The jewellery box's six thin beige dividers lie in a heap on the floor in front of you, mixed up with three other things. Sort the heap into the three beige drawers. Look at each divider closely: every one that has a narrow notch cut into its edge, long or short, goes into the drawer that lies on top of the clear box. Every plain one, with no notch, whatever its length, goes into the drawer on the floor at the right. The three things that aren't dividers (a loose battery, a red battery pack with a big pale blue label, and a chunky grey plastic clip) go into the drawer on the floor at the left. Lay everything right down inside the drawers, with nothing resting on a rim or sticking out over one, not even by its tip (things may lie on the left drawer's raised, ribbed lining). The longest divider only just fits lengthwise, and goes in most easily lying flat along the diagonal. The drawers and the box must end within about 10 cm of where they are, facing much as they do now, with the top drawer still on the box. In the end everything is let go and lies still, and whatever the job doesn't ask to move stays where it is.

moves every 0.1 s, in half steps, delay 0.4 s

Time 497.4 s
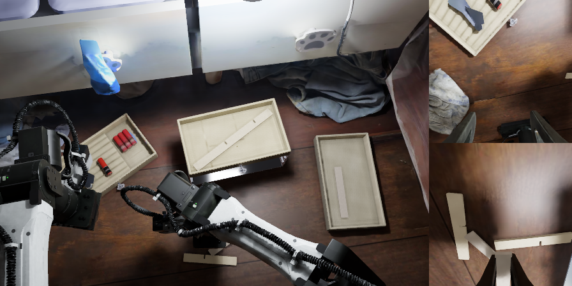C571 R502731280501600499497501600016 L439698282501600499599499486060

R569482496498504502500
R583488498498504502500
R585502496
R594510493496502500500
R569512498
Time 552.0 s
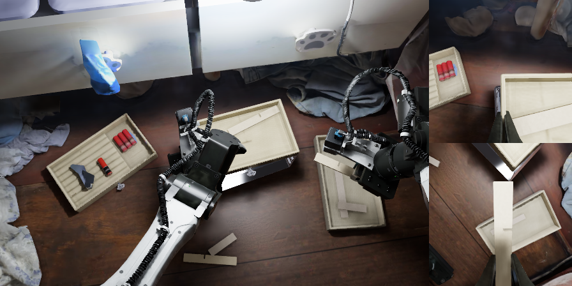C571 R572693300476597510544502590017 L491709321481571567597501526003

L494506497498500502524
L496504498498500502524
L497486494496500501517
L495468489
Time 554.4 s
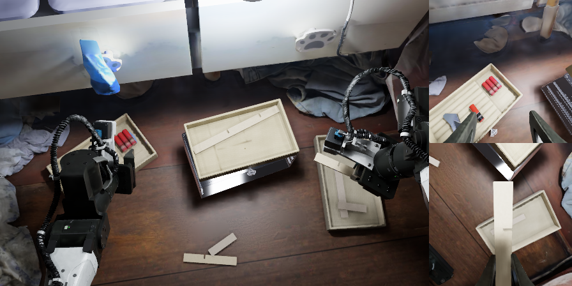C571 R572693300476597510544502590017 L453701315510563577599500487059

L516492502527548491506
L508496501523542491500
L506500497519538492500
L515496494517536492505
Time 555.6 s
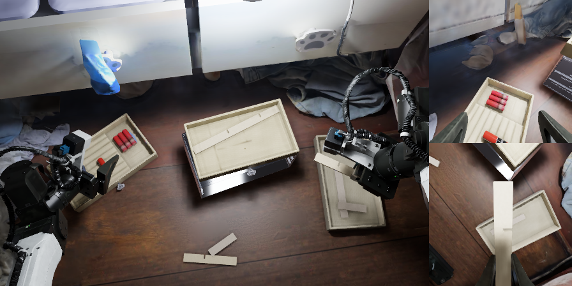C571 R572693300476597510544502590017 L443709319545541579587499451077

L512470501511514495500
L512472501509514495500
L512474501509514495500
L512474499507514495500
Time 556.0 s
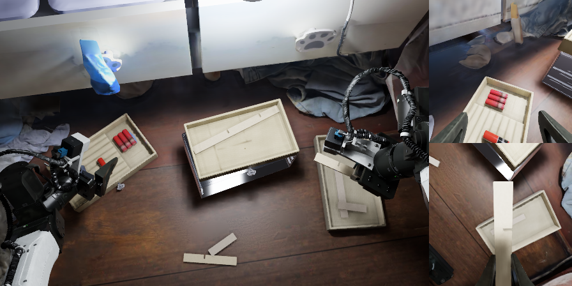C571 R572693300476597510544502590017 L442710318548540578585499448077

L512476499506514497500
L512476499506512497500
L510476501507512495500
L510476501507512495500
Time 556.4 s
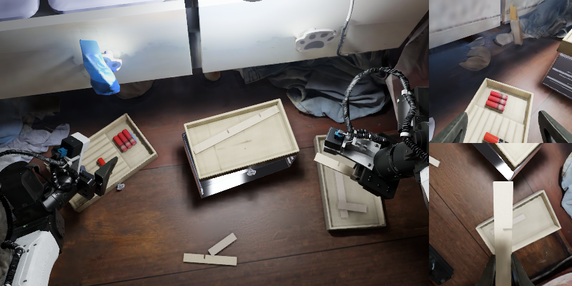C571 R572693300476597510544502590017 L442710318549539578585500447077

L512476499507512495500
L512476499507512495500
L512476499507512495500
L512476499505512495500
L512478499505512495500
L512478499505512495500
L512478499505512495500
L512478499505512495500
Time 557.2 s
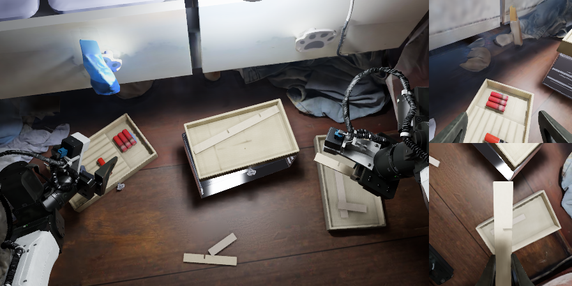C571 R572693300476597510544502590017 L442710319549538578585501447077

L512478499505512495500
L510480499505512495500
L508488497502508496500
L507498495499506496500
L505504493
L505504495
L505504495
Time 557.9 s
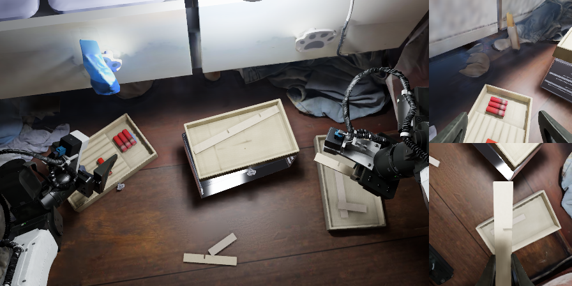C571 R572693300476597510544502590017 L443707319552535578583502444077

L503504494
L513508508
L524512521
L539516541498504498500
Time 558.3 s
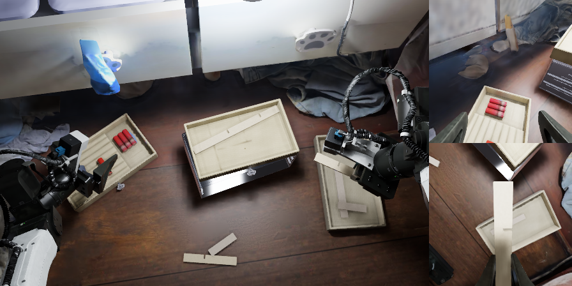C571 R572693300476597510544502590017 L443706319553535578582502443077

L551518557
L556516569502500498500
L553512575
L531504556504494499500
L531504558504494499500
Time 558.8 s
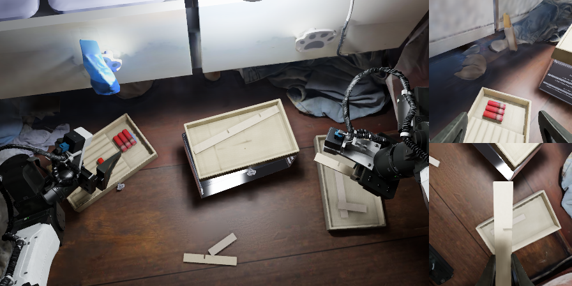C571 R572693300476597510544502590017 L446708322555535576581500441077

L535506563504494499500
L547512576504494499500
L559516578
L540510555502494498500
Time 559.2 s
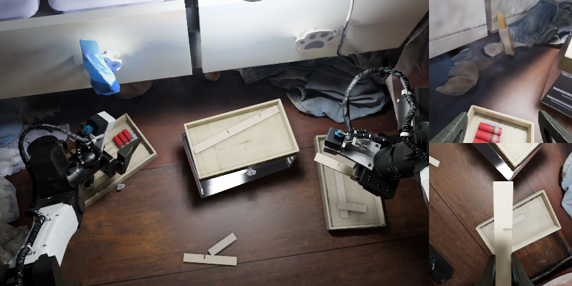C571 R572693300476597510544502590017 L455712331558534574579500439077

L533506556504494499500
L537508561504494499500
L549512575502494496500
L563518574499494494500
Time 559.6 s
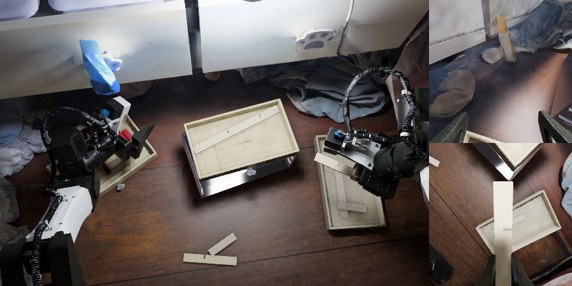C571 R572693300476597510544502590017 L462714341559533574578500438077

L548514550497494496500
L545512548493490491500
L544514554487488488500
L535516545489490489500
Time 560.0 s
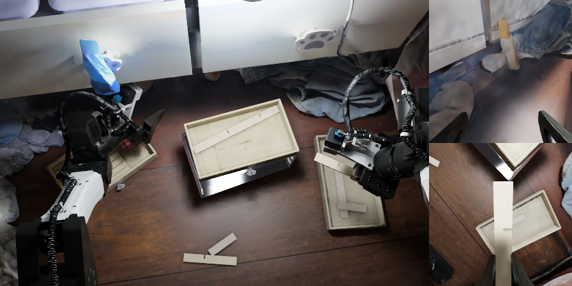C571 R572693300476597510544502590017 L468716351559531574578500438077

L547528542483492488500
L555536543478492485500
L560536554478490485500
L561536548478490485500
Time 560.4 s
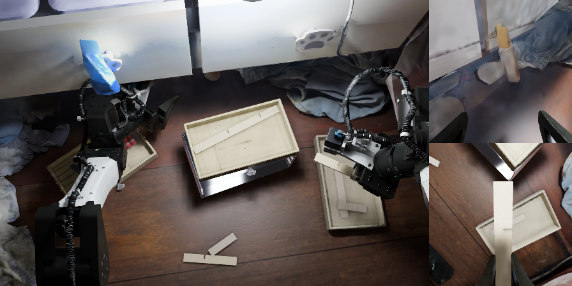C571 R572693300476597510544502590017 L475716359560529575579497438077

L550538534477490489500
L539536529481490492500
L529534524484490496500
L526532519488490499500
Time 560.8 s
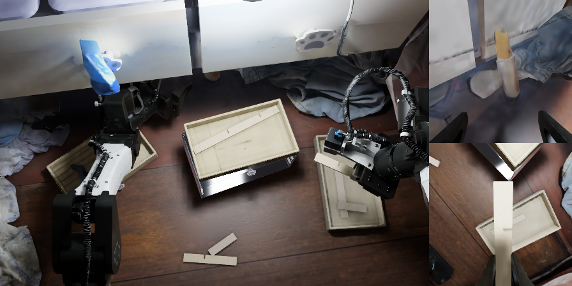C571 R572693300476597510544502590017 L483717367561528574579490439077

L524532515490490499500
L523528511490492501500
L521526511492492501500
L521524513492492501500
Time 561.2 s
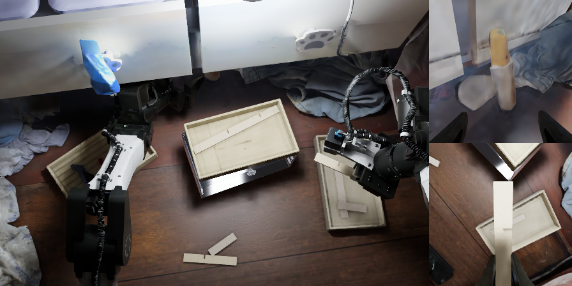C571 R572693300476597510544502590017 L489719372562529573579484440077

L521524513494492499500
L521526511492494499500
L517528506492494501500
L512524503494494501500
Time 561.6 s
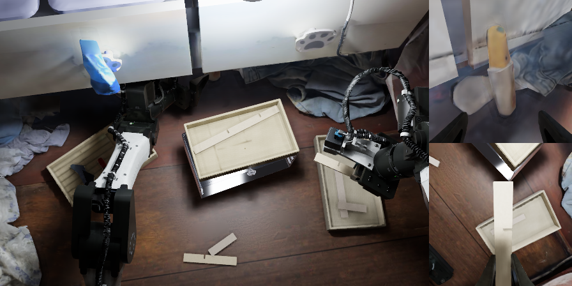C571 R572693300476597510544502590017 L492720373561530574579483442077

L510520503494494501500
L508518503494494501500
L510520501494494499500
L510520501494494499500
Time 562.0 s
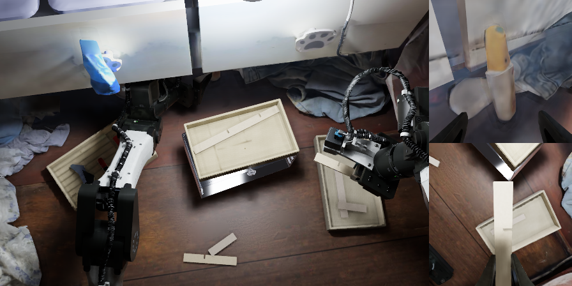C571 R572693300476597510544502590017 L494721375560530574580483442077

L510520501494496499500
L510520501494496501500
L510520501496496501500
L510520501496496501500
L510520501496496501500
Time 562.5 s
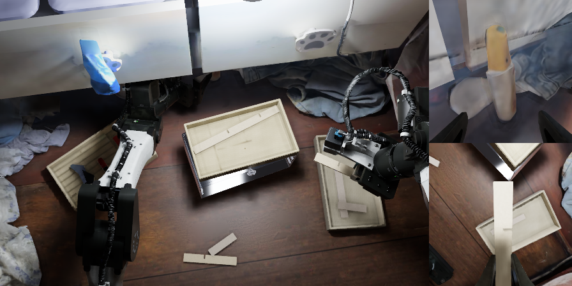C571 R572693300476597510544502590017 L494721375560531574580482443077

L510520501496496501500
L510520501496494501500
L510520501496494501500
L510520501496496501500
L510520501496496501500
L510520501496496501500
L510520501496496501500
L510520501496496501500
L510520501496496501500
L510520501496496501500
L510520501496496501500
L508516501
L506510501
hold
L498498502
L498498502
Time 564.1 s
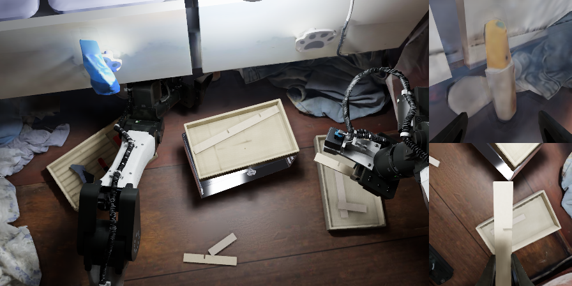C571 R572693300476597510544502590017 L495723375559532574580482443077

L503500508498498498495
L508500515498498498495
L511504522498498498495
L516508520
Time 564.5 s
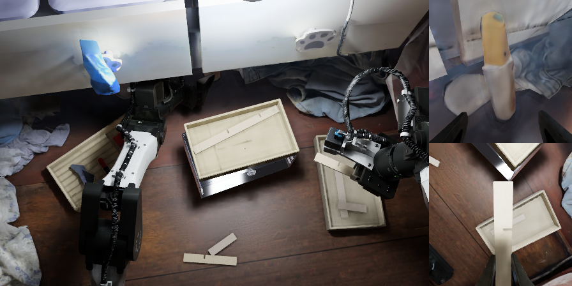C571 R572693300476597510544502590017 L495724375559532574581482444077

L516512520
L516514520
L516512520
L514512520
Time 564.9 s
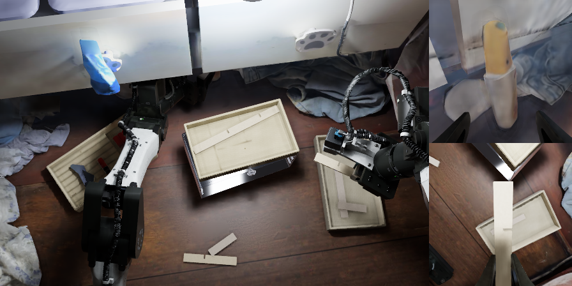C571 R572693300476597510544502590017 L496723378559531575581483444072

L511512511
L507512509494498501495
L507512509
L508510513
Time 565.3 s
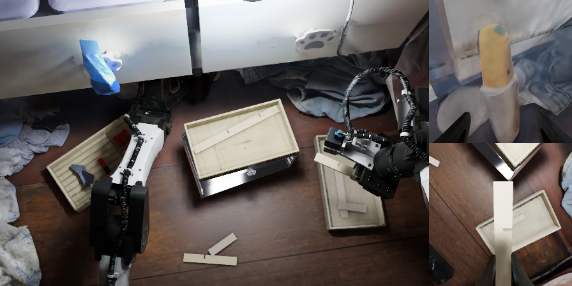C571 R572693300476597510544502590017 L499724382559531575581483444071

L505510509
L507512507
L507512507
L505508507
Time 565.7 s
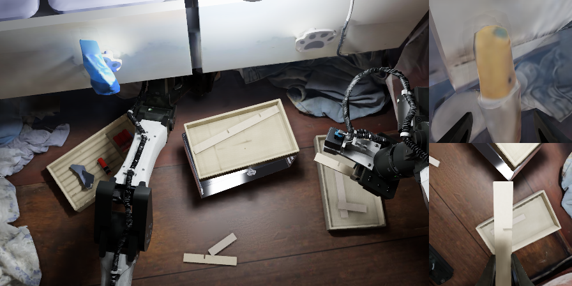C571 R572693300476597510544502590017 L501724384558531575581483444067

L504510502
L500510498
L498506500
L498506500
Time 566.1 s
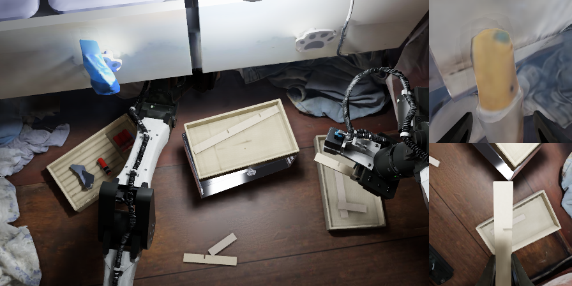C571 R572693300476597510544502590017 L502725386558532575581483444067

L498504500
hold
L498504500
L498504500
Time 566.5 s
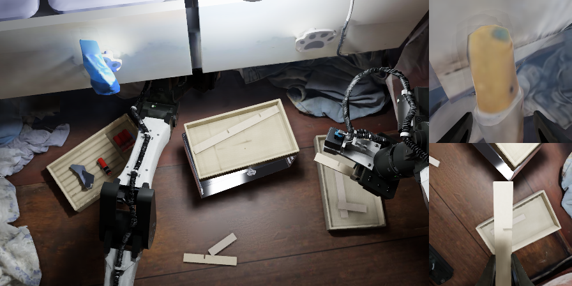C571 R572693300476597510544502590017 L502725386558532575581482444067

hold
L498504500
hold
L498504500
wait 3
L500502500500500500495
L500502500500500500495
L500502500500500500494
L500502500500500500494
L500502500500500500494
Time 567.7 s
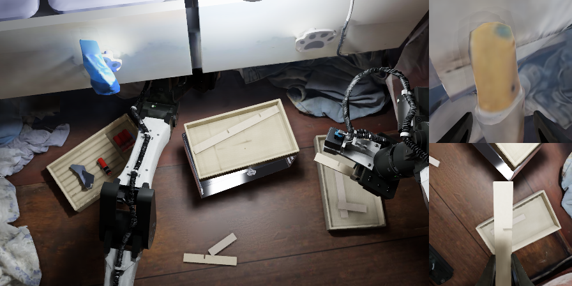C571 R572693300476597510544502590017 L502726386558533575581482445066

L500502500500500500494
L500502500500500500494
L500502500500500500494
L500502500500500500494
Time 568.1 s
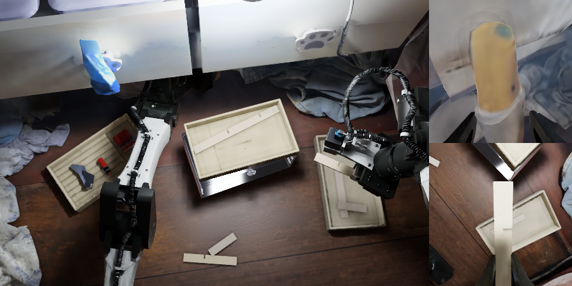C571 R572693300476597510544502590017 L502726386558533575581482445057

L500500500500500500494
L500500500500500500494
L500500500500500500494
L498500502500500500494
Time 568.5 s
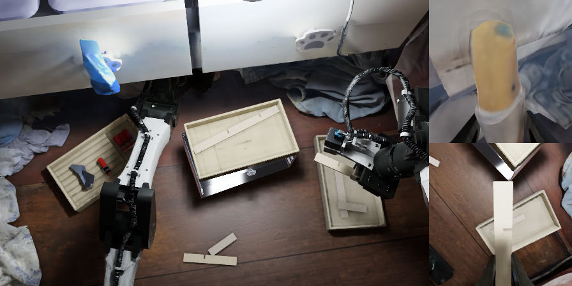C571 R572693300476597510544502590017 L502726386558533575581482445048

L496500501500500500494
L496500501502500500494
L496500501502500500494
L496500501502500500495
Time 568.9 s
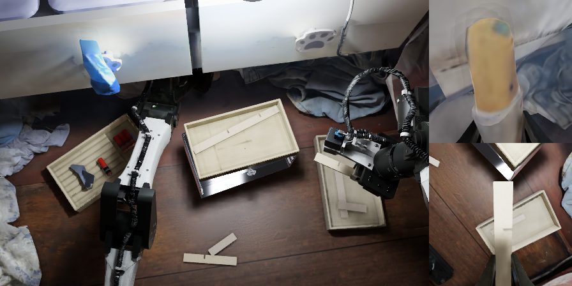C571 R572693300476597510544502590017 L503726385558533574581481445040

L496500501502500500494
L496500501502500500495
L498500500502500500495
L498500500502500500507
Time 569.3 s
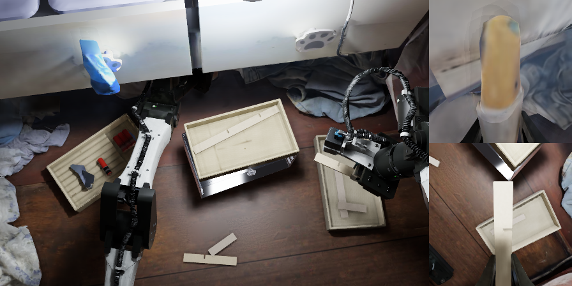C571 R572693300476597510544502590017 L503726385558533574581481445036

hold
hold
hold
L498500498506504501500
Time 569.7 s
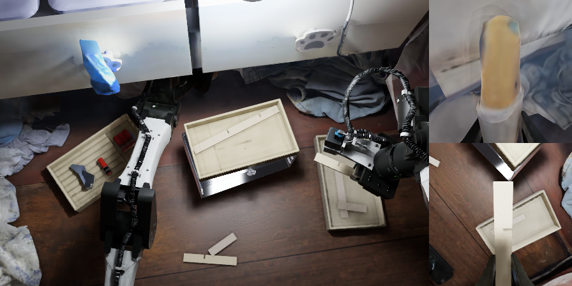C571 R572693300476597510544502590017 L503726385558533574581481445036

L501498494510506501500
L503498490512508501500
L506496487512512501500
L506496485512512503500
L504496482510514503500
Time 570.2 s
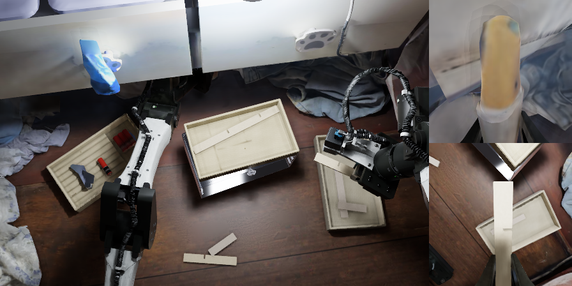C571 R572693300476597510544502590017 L503726386558531575581482444036

L502494480510514503500
L502494480510516503500
L500494480510516503500
L498494480508516503500
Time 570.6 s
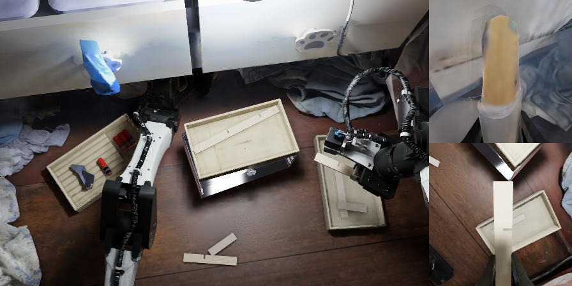C571 R572693300476597510544502590017 L504726385561524576579486441036

L498496480510516503500
L498492480510516503507
L500472486520516502500
L500500500500500500500
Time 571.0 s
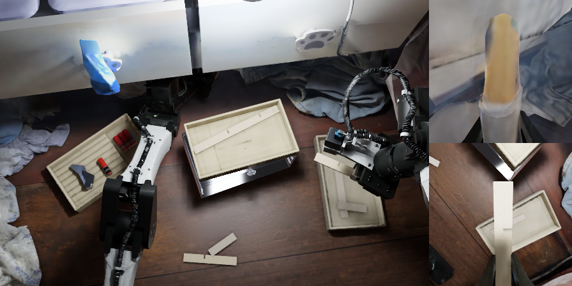C571 R572693300476597510544502590017 L505726384564519574577491436034

L500500500500500500507
hold
hold
L500502500498500500507
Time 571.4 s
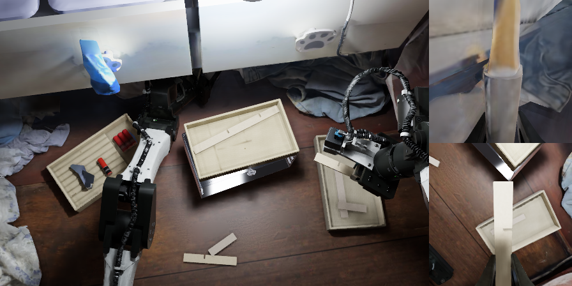C571 R572693300476597510544502590017 L505730381567519571574492433031

hold
hold
hold
hold
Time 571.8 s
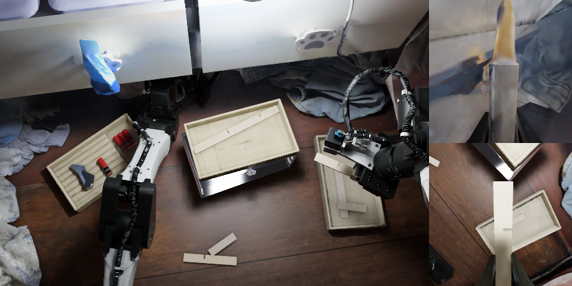C571 R572693300476597510544502590017 L505729381567519572574493433028

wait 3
L498502498
L499504496500500502500
L497504494501502504500
L495506491
L495506489503502504500
L494508487503502506500
L492508487503502508500
L492510487501502508500
L490510485499502510500
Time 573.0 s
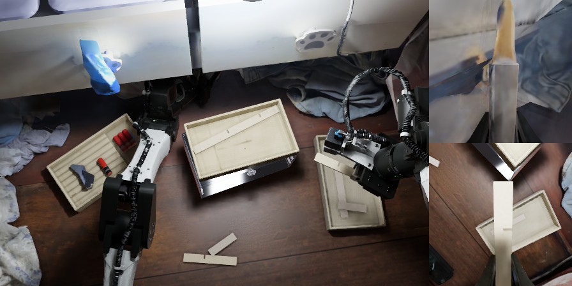C571 R572693300476597510544502590017 L505730381567518572574493433028

L490512485497502510500
L488512484495502509500
L488514484495502509500
L488514486493500507500
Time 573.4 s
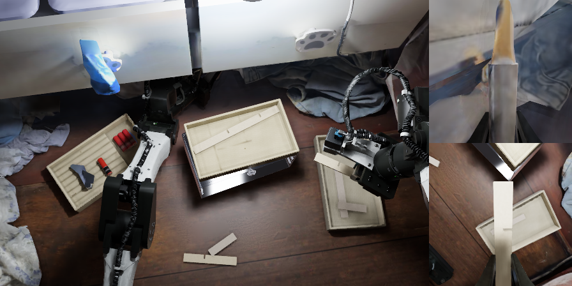C571 R572693300476597510544502590017 L505730380567515572573497432028

L489512489493500507500
L489512491491500505500
L489514491489500505500
L489512491489500505500
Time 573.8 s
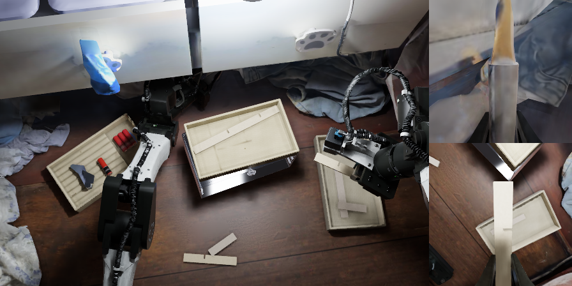C571 R572693300476597510544502590017 L505730379567515572573501432028

L489512491489500505500
L489512493489500505500
L489512493489500505500
L487514490489500507500
L485514488487500506500
L484516486487500508500
L482516484485500508500
L480516483485500508500
L480516485485500508500
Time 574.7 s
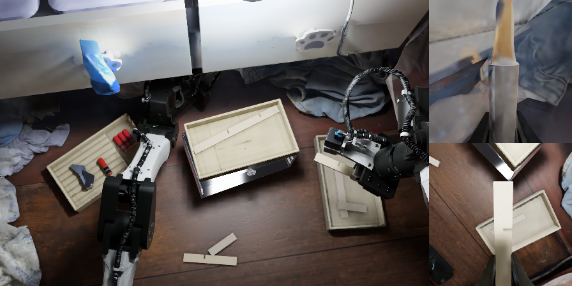C571 R572693300476597510544502590017 L505730379567514572573501432027

L480514485485500508500
L478510485485500508500
L477504487487500508500
L481478492495500507500
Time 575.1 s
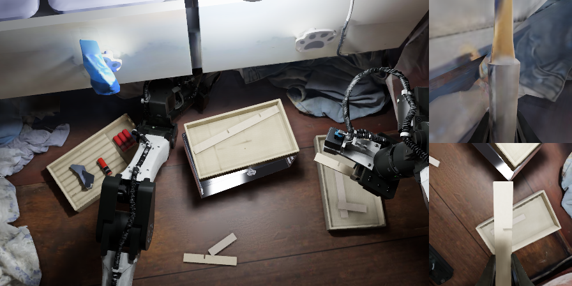C571 R572693300476597510544502590017 L504730378567516572573502432027

L484462496
L484460498
L486460500
L486460500
